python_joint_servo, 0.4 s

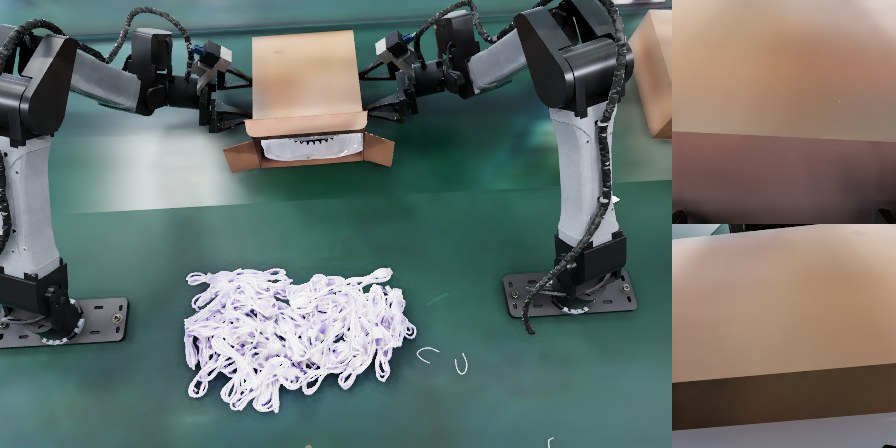R joints 18 130 68 21 -68 -34, 393 -108 46, -1 97 -25, 100 0 -7, 86. L joints -18 131 69 21 67 33, 398 108 41, 0 -97 -25, -100 -2 8, 85. Camera -235 -30 809, 43 -1 -90, -6 -100 -2
right.servo_j([0.314, 2.272, 1.195, 0.370, -1.182, -0.596])
right.gripper.move(0.086)
left.servo_j([-0.312, 2.286, 1.213, 0.368, 1.174, 0.582])
left.gripper.move(0.085)

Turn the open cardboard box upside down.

right.servo_j([0.330, 2.317, 1.298, 0.311, -1.231, -0.645])
right.gripper.move(0.085)
left.servo_j([-0.333, 2.321, 1.304, 0.311, 1.225, 0.650])
left.gripper.move(0.086)
